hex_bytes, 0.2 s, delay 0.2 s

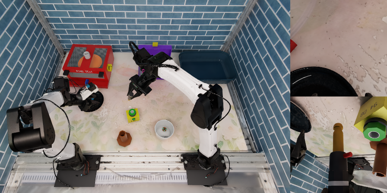R -61 642 388, -58 78 -23, 70 34 -63, 20. L -268 762 431, 63 68 38, 51 1 -86, 48. Camera 833, 1 86 51, 100 -1 0

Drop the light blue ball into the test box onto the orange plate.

86E7D08157F586E6CDFFF7AB6DC7928667007B2925
